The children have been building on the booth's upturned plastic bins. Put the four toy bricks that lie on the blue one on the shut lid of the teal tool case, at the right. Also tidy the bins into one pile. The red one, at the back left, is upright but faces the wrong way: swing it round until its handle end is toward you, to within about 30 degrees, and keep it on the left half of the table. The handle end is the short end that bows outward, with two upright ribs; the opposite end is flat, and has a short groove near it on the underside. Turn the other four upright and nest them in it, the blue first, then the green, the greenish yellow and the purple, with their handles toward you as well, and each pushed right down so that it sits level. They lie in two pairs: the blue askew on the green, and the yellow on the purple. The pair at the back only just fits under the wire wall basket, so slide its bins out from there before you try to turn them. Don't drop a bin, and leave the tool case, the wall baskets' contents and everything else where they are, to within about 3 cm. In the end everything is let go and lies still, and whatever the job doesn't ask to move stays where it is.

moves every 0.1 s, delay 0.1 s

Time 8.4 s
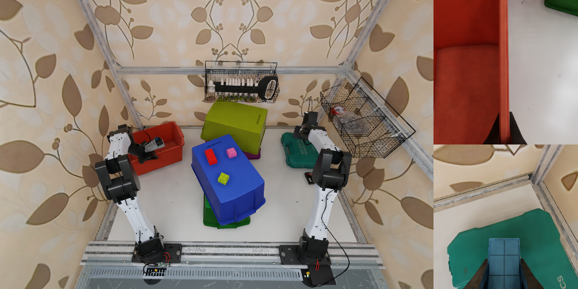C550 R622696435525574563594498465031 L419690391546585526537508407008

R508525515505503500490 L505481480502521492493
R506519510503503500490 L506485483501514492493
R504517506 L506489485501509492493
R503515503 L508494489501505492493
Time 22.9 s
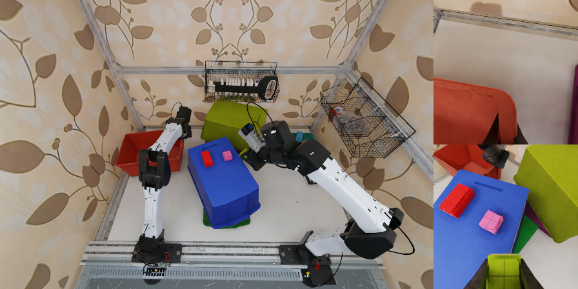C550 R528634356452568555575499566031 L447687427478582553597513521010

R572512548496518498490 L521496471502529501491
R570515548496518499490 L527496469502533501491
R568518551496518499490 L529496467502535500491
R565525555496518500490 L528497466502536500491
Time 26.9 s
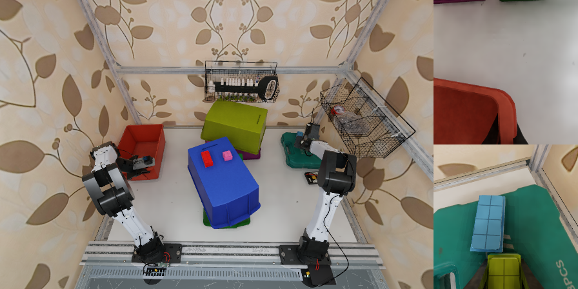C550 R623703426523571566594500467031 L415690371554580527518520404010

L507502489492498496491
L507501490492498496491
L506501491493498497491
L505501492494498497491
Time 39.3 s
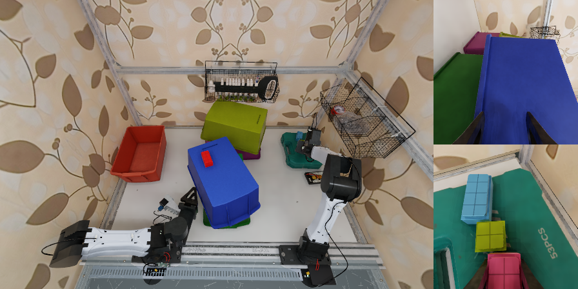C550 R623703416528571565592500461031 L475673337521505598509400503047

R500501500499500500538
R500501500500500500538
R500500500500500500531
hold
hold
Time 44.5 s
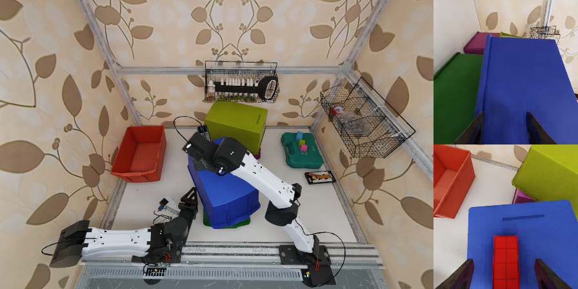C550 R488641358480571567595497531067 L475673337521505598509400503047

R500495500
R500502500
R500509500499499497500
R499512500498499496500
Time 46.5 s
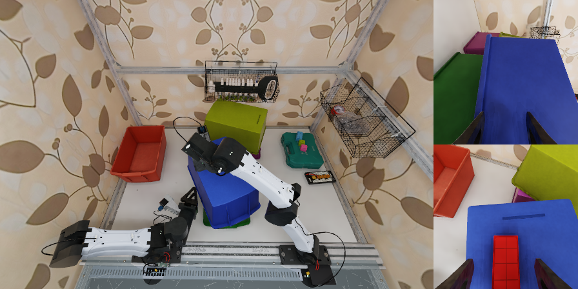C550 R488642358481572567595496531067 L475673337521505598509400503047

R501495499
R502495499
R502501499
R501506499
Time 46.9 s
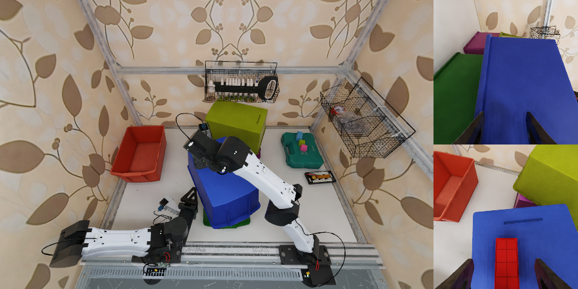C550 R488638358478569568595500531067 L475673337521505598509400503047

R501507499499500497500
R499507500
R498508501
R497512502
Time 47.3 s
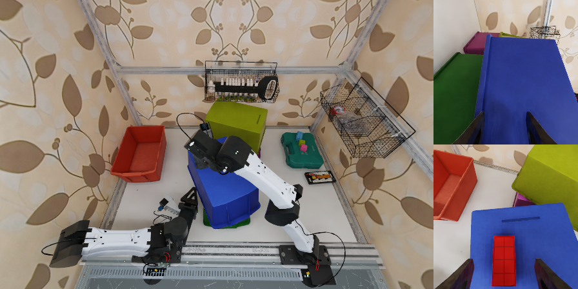C550 R489637357478570568595499531067 L475673337521505598509400503047

R496516503
R497517505
R496503507503500508500
R498498506504499509500
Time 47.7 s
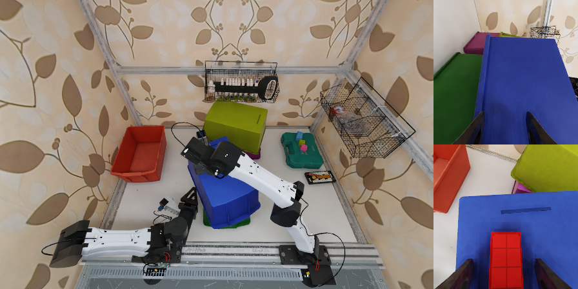C550 R488647357484574566595493531067 L475673337521505598509400503047

R495502506503499507500
R495502506502499505500
R496501506501499503500
R499501504
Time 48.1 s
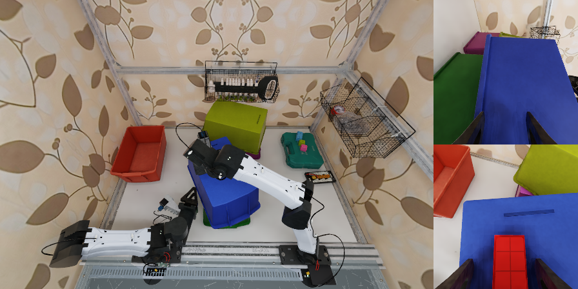C550 R487648358479570568595498531067 L475673337521505598509400503047

R502501502
R502501502
R502501502
R503501501
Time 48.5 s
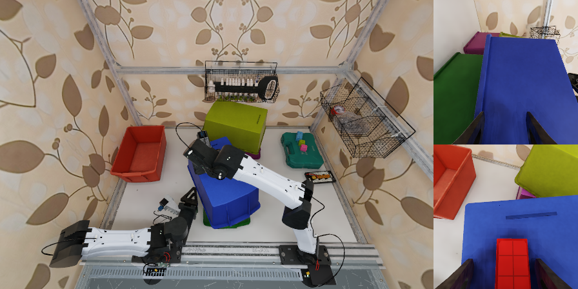C550 R486648359478570568595499532067 L475673337521505598509400503047

R503501500
R503501500
R503501500
R503501500
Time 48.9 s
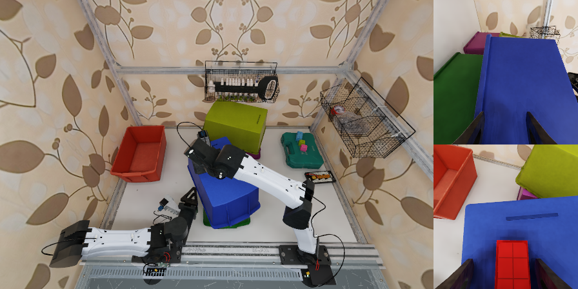C550 R486648359477570568595500532067 L475673337521505598509400503047

R503501499
R503501499
R503501499500501499460
R502501500500501499460
R502501500500501499460
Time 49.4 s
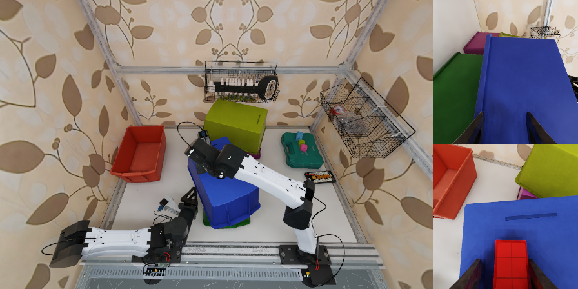C550 R487648359477570568595499532040 L475673337521505598509400503047

R502500500500501499469
R501501500500501499470
R501500500500501499470
hold
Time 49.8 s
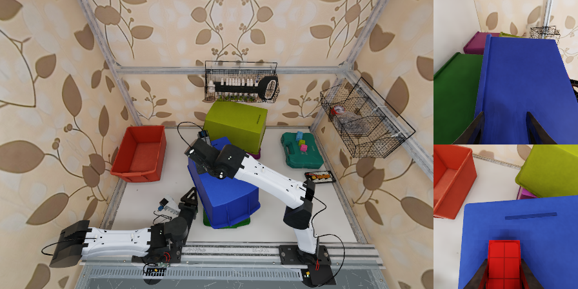C550 R487648359478570568595499532031 L475673337521505598509400503047

R502485501
R502471502
R526465513501504502490
R553471521500507501490
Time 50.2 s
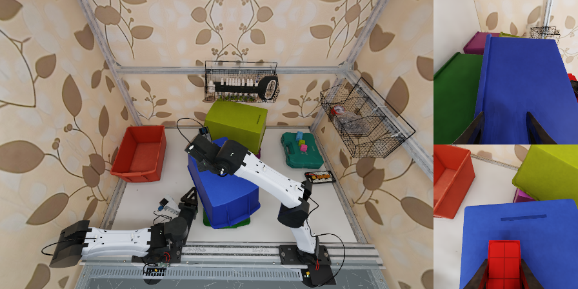C550 R489642359479570568595498531031 L475673337521505598509400503047

R581488528499510499490
R589483531501510503490
R586478531504509508490
R577473534508507511490
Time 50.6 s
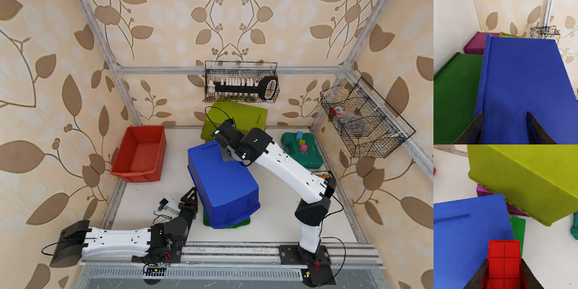C550 R518643368496576565598490517031 L475673337521505598509400503047

R572481537508507511490
R571488538508506509490
R569494540508505508490
R569497540508504507490
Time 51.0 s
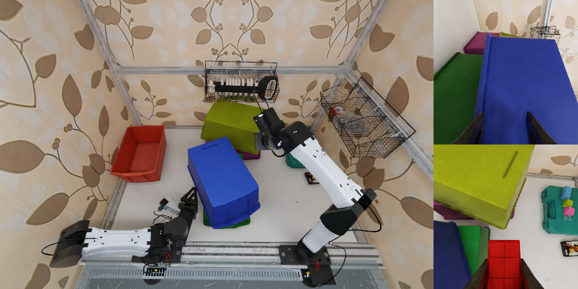C550 R551642377505576565600493500031 L475673337521505598509400503047

R568503540510504507490
R567508541511504506490
R564519540512504505490
R561523541513503504490
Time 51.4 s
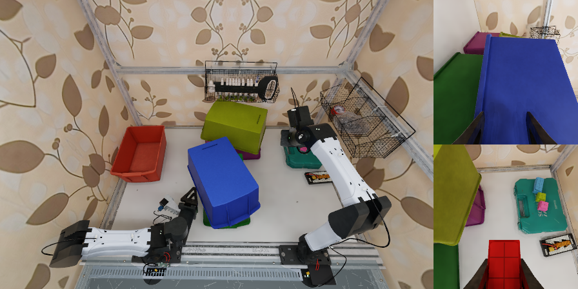C550 R581651385514578561599494485031 L475673337521505598509400503047

R555533540514503504490
R552538541516503503490
R549545542516504502490
R550551545516504501490
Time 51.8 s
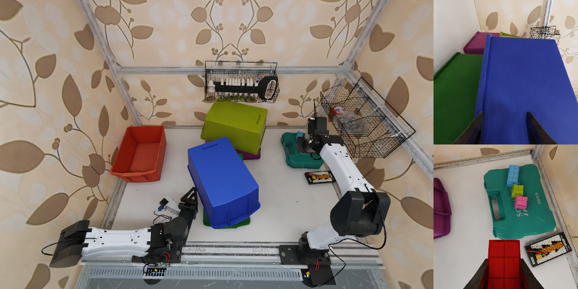C550 R604670389520580557596495473031 L475673337521505598509400503047

R544550545516503500490
R538546544516502499490
R524533541517500498490
R514524539517498498490
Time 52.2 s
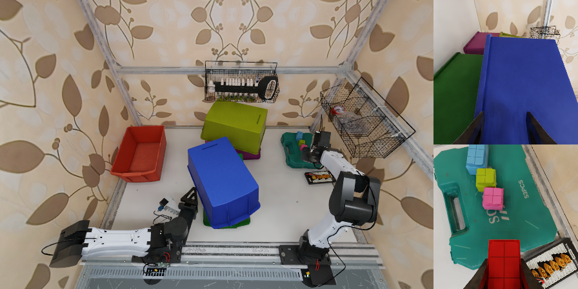C550 R620695393524580554593496464031 L475673337521505598509400503047

R505514535517497498490
R503509532515497498490
R501500527514497499490
R499499520510497500490
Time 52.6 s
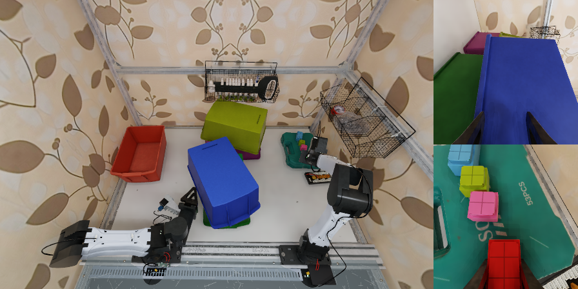C550 R623703399526576560593497464031 L475673337521505598509400503047

R497498514508497500490
R497498512507497500490
R497498512506497500490
R497498512506497500490
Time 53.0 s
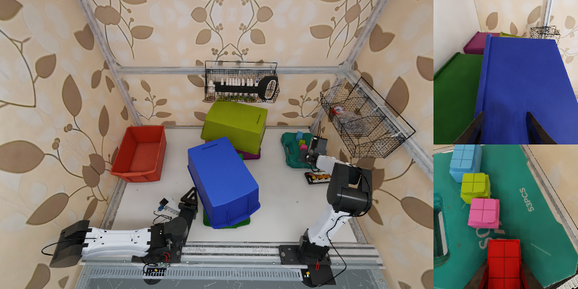C550 R623703400526574562593498464031 L475673337521505598509400503047

R497498511505497500490
R498498508504498500490
R498498505503498500490
R499497503
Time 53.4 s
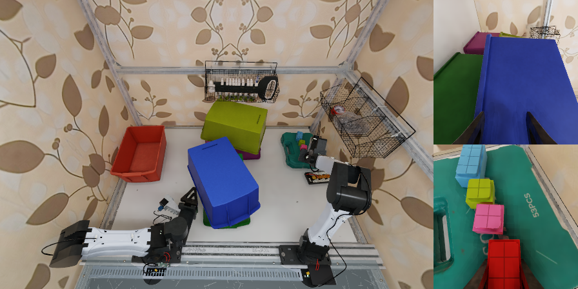C550 R622703402524572565594499466031 L475673337521505598509400503047

R500497502
R500497502
R501497501
R501498501
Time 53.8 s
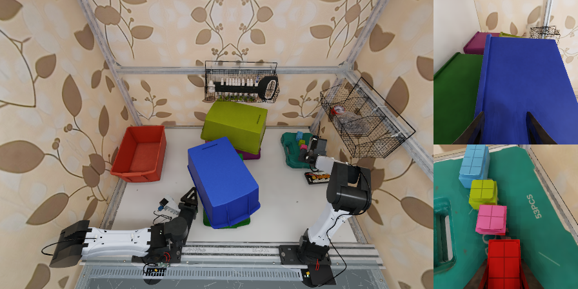C550 R622703403523571566594500467031 L475673337521505598509400503047

R501498501
R501498501
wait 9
R500499501500501500523 L500500500500500500540
R500499501500500500523 L500500500500500500540
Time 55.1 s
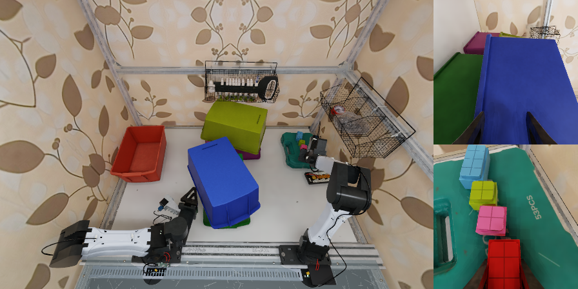C550 R622703403524571566594500467032 L475673337521505598509400503057

R500499501500500500521 L500500500500500500528
L500500500500500500508
hold
hold
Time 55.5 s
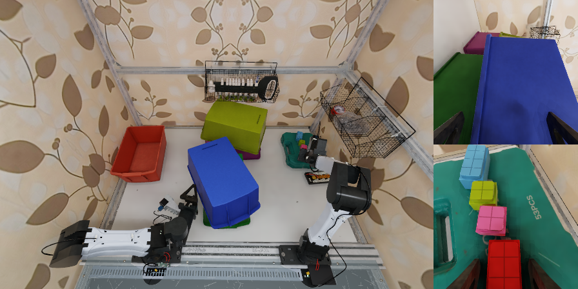C550 R622703403524571566594500467053 L475673337521505598509400503093

hold
hold
R498485496500501499500
R496471492500502498500
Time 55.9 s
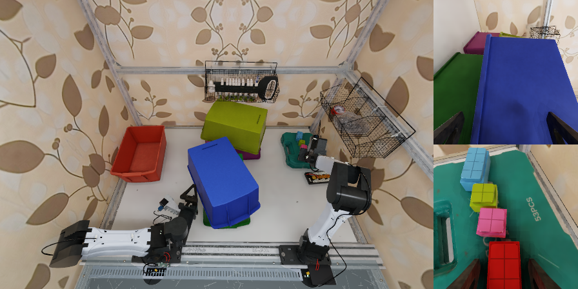C550 R622703403524571567594500467053 L475673337521505598509400503093

R481451481499499504500
R465433472498495510500
R436439462494486522500
R413459454488479533500
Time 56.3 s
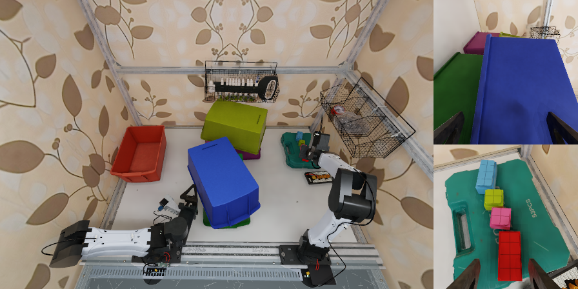C550 R617689399520572567595503469053 L475673337521505598509400503093

R398484446481474542500
R392497441477473547500
R394494440478475549500
R397483442482477550500
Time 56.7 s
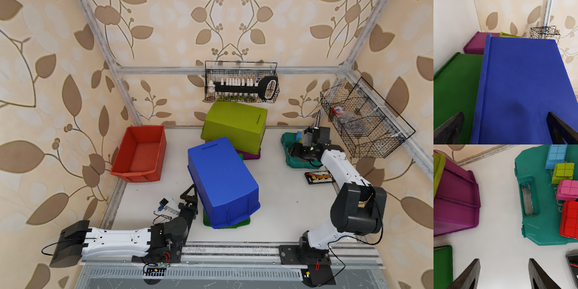C550 R590681389478579558593534489053 L475673337521505598509400503093

R401476445485479549500
R405476446486480549500
R410481447485481548500
R415482451486481547500
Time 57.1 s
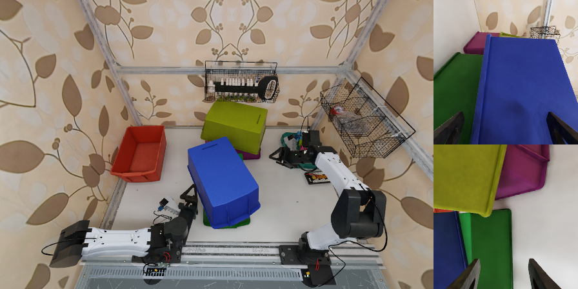C550 R562677376435565538570571499053 L475673337521505598509400503093

R425479460489483543500
R434475466492484540500
R451473475495488532500
R465473481497490526500
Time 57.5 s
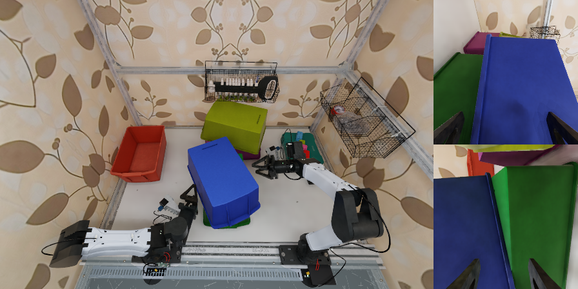C550 R539677364410539519539592494053 L475673337521505598509400503093

R481475489500493517500
R490480492502495511500
R496487492502496507500
R497492491501497504500
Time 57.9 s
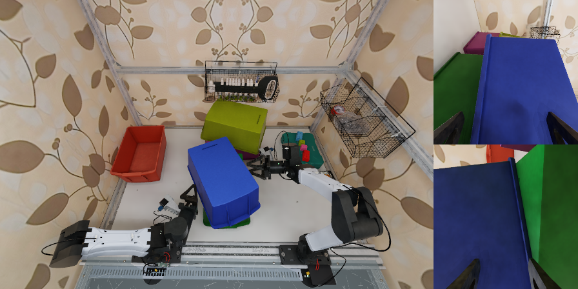C550 R533672363404525514524597495053 L475673337521505598509400503093

R498496490500497503500
R498497490499497502500
R498497491500497502500
R498496493
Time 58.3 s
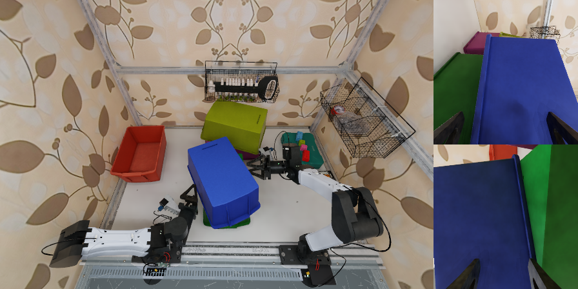C550 R532671362403523513522597495053 L475673337521505598509400503093

R499498496
hold
hold
hold
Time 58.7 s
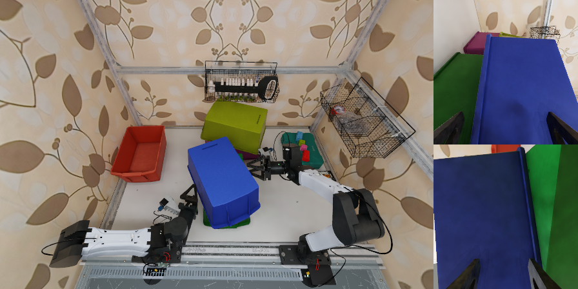C550 R532670360403521511521598496053 L475673337521505598509400503093

hold
R493501497500500500460 L508501504501502496500
R485501494500500500460 L516502507502503493500
R481502492500501500465 L514502506502503494500
R482501496501503499485 L508497504502502494500
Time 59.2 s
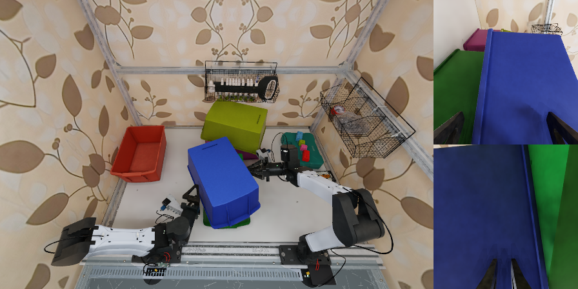C550 R529671358403521509520598496009 L477676338522505597508400503093

R489500501501504499500 L504491500502503494500
R490500500 L504493499502504496500
R487501497 L501491497501505500500
R484502494 L498489495500505502500
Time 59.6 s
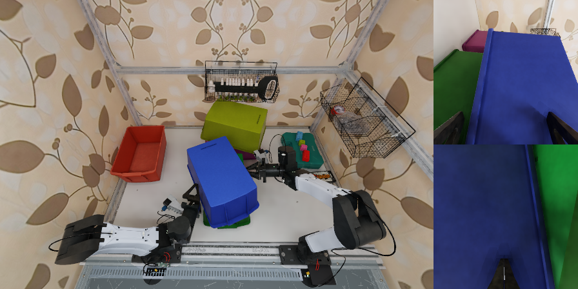C550 R526671358403521512521598496000 L477675338520503598503400502093

R483502492 L496482494500504503500
R485502493 L498479495500503504500
R492501497 L504471498499503504500
R496501499 L509464500500503503500
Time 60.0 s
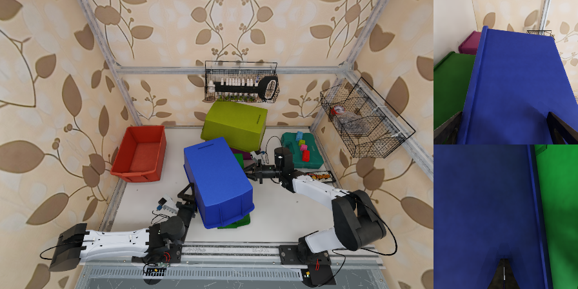C550 R522671356403521512521598496000 L473671337521502598503400502094

R500502499 L515457502500508501500
R502503500 L518454503500513499500
R505504501 L524453505501517497500
R508505502 L528453507502519495500
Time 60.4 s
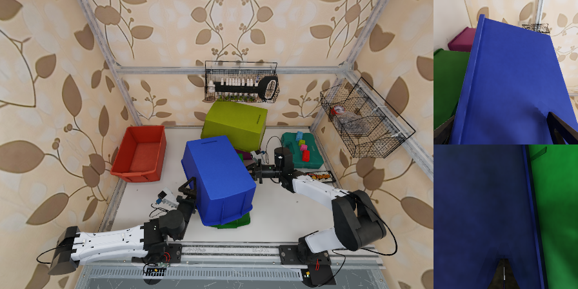C550 R522671357403521513521598496000 L476660339526503596505400502094

R509506502 L530457506503516493500
R508506501 L530460506504511492500
R505506500 L522470503503507493500
R501505497499497500500 L511474502503503492500
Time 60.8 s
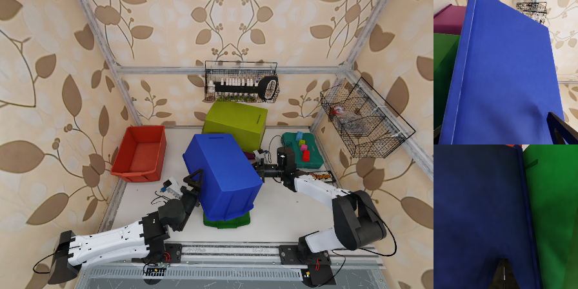C550 R526671359404521515521598496000 L485652341539503592504400502094

R497504495498496500500 L502476501504501491500
R496504494498495500500 L499477502503500492500
R496504494498495500500 L498477502503499492500
R496503494498496500500 L497478502503499492500
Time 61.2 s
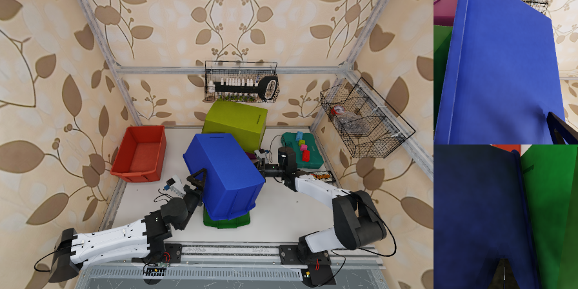C550 R526671359404522516522598497000 L487651341542503591504400501094

R496502495498496501500 L497480502503498493500
R496500496499497501500 L497486501502499495500
R497499497 L498493501501499497500
R498497498 L498499500
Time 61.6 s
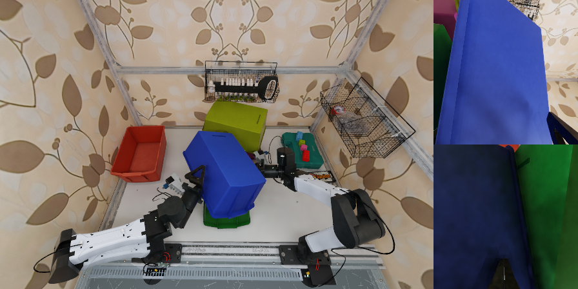C550 R526673358403522513522597495000 L487646341542497591497400499094

R499497499 L499503500
R499496500 L499504500
R499496500 L500504500
R499497500 L500505500
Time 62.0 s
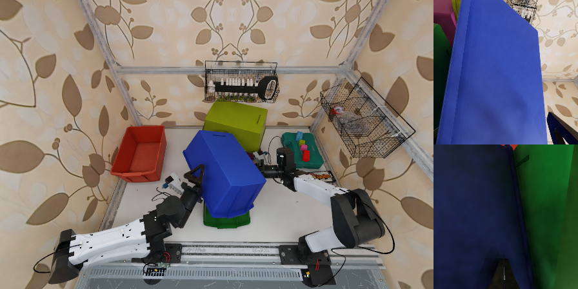C550 R526673358403522512522597494000 L486644341541496591495400498094

R499497500 L500505500
R500497501 L500504500
R499497500 L501504500
R499497500 L501504500
R499497500 L501504500
R500497501 L502503501500500499460
R500497501 L503502501501500497460
R501498502 L504499501503500493460
R502499504 L504496501505501490460
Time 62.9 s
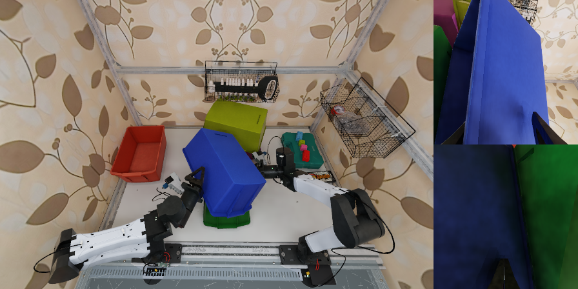C550 R525673357403521510521598495000 L486645342540496592495400498060

R501499503 L507492502506501488460
L509486502507502487460
R511497498 L515479504507502487490
R522494495 L520477505507503489490
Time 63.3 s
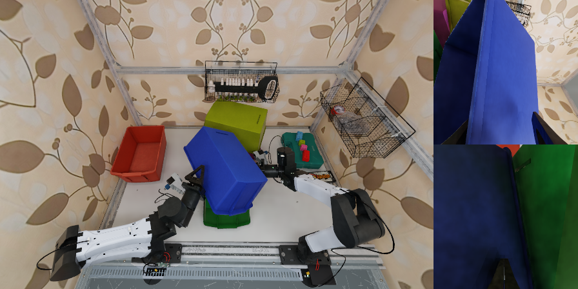C550 R526673358403522513521598495000 L487642343537488592483402494060

R535490492 L524477507505503494490
R542487488 L525470507504503497490
R537486486501497500500 L524458504498503511490
R529490484500496500500 L523450501491503525460
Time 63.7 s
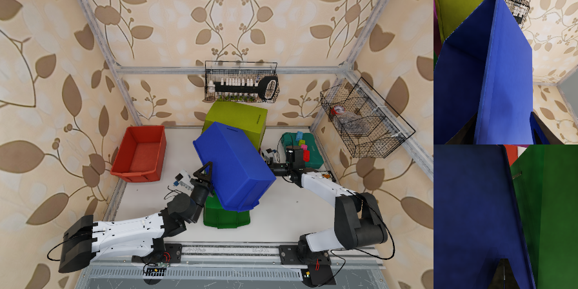C550 R537670360403521515521598496000 L495639346537486592481402493039

R516499483498497499500 L524457502485505540477
R512506488495500499500 L524482503480507553482
R509510492495502498500 L519508505477509560491
R508511496495503496500 L512507503478512559492
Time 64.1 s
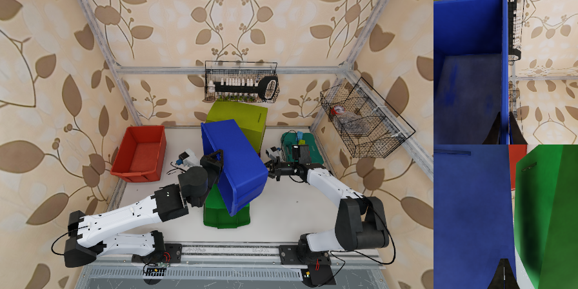C550 R540666356402518509518598500000 L505622348541512590516401505009

R508511498495504496500 L494506503483513558492
R508511499495505496500 L481504503487514557492
R508510500496505496500 L466513505492516558492
R505509500497504496500 L456521508495517560492
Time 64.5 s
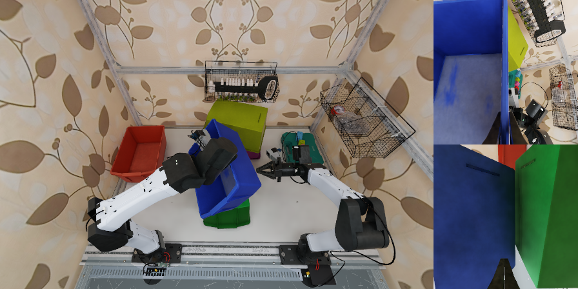C550 R541666355402518509518598499000 L508623351534551579568428517009

R503510500496502497500 L442534515499517561492
R501510499497501497500 L433539521502518562492
R501507500 L428534530504516552492
R501505501 L425524535505514543492
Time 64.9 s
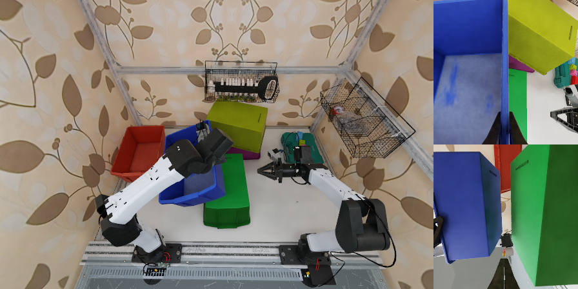C550 R542667355403521511521598497000 L493636357510570571597478508009

R500503501 L426505541507511530492
R500502501 L431493545510510522492
R500502501 L435487549509507515492
L437486550508506511492
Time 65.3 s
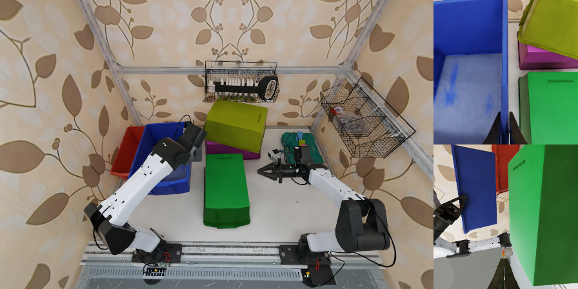C550 R542668355403522511522598496000 L468646369493573568600507503009

L439484552506504507492
L440486554505504506492
L442488556504504505492
L443484558506504505492
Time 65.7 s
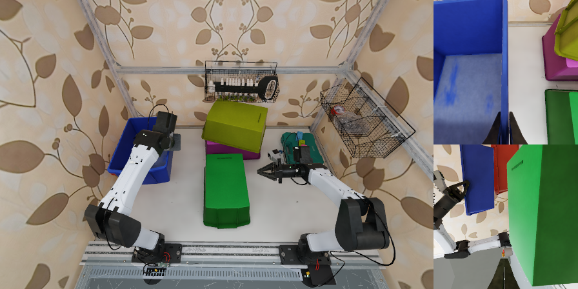C550 R542668355403522511522598496000 L445649383488576564599510507009

L447482553508505505492
L450485548508506505492
L462486538507506505492
L471486530507506505492
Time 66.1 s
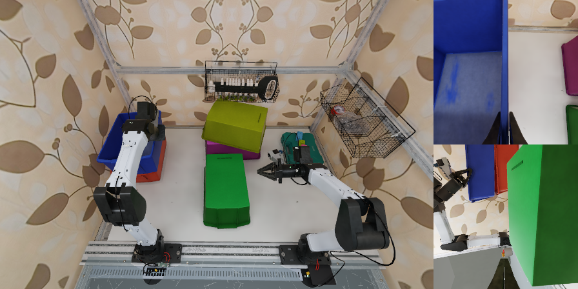C550 R542668355403522511522598496000 L428651397488577562599509508009

L485485520507505506492
L493479514508505506492
L495472511510504506492
L494470511511503506492
